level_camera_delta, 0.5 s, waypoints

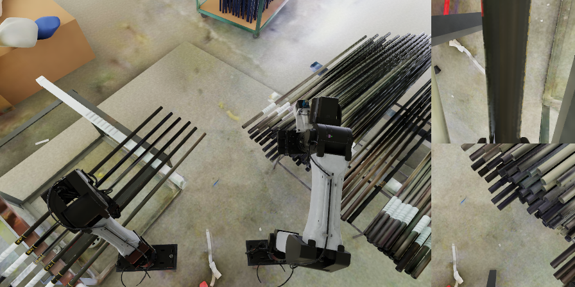R 239 656 384, -1 87 48, 100 -1 3, 95. L -406 983 250, 25 95 -18, -77 31 56, 25. Camera 978, -1 86 50, 100 1 0

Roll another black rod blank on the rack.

R500500500 L479493518524499532485
